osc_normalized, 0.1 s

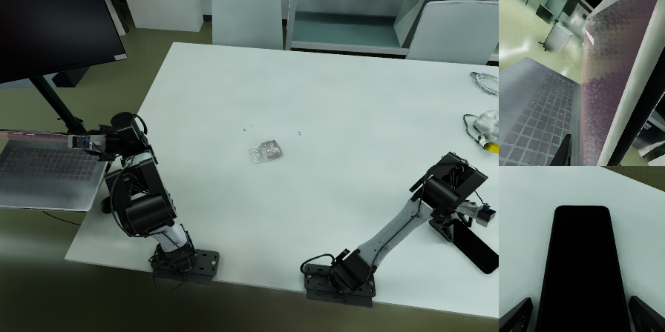R 200 -621 14, -62 -49 -61, -62 78 1, 95. L 234 557 252, -2 100 -4, 80 4 60, 25. Camera -196 4 858, 55 8 -83, 13 -99 -1

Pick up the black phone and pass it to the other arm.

[-0.003, 0.000, 0.001, -0.005, 0.001, -0.003, -0.12, -0.054, -0.004, -0.047, -0.019, -0.116, 0.020, 0.50]
